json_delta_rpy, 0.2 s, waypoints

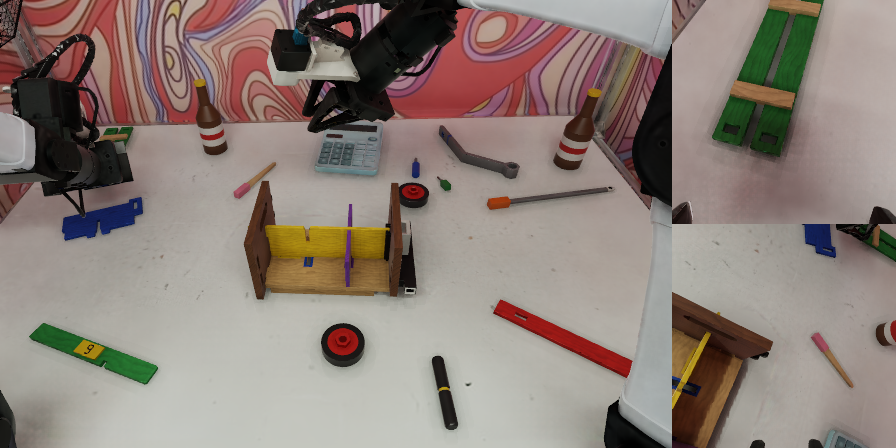R 366 2 222, 15 69 -71, 86 27 44, 19. L 476 383 70, 74 28 -61, 33 -94 -3, 83. Camera -127 -34 495, 74 2 -68, 0 -100 -3

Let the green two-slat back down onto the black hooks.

{"right": {"position": {"x": 11.9, "y": 20.6, "z": -3.9}, "rotation": {"roll": -1.4, "pitch": -3.2, "yaw": -0.3}}, "left": {"position": {"x": 25.2, "y": 13.5, "z": 6.1}, "rotation": {"roll": 0.2, "pitch": -5.2, "yaw": -0.6}, "grip": 0.88}}
